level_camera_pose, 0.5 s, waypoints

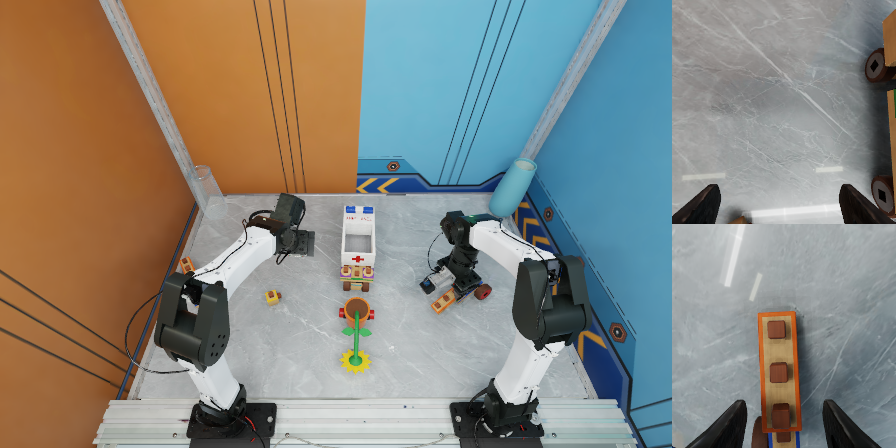R 318 802 441, 3 99 -11, -43 11 90, 55. L -127 735 548, 4 86 51, 100 -1 -7, 84. Camera 871, -1 76 65, 100 1 0
R580701360503599489457511590055 L468684387504586551600499493084

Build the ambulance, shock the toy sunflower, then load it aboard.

R579701359500599486456513589056
